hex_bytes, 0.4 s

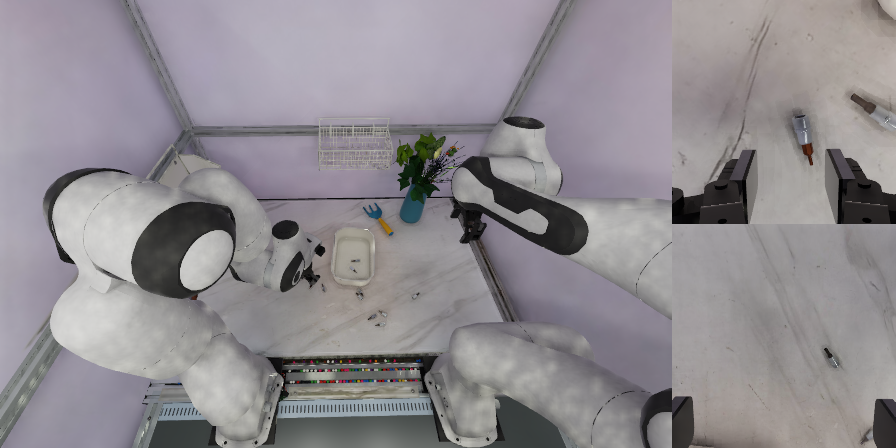R 356 574 455, 0 100 1, 0 1 -100, 85. L -107 831 429, 7 99 9, 81 0 -59, 34. Camera 893, 0 77 63, 100 0 0

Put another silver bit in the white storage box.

80080080080080080000282583A9577FB8047F99A7
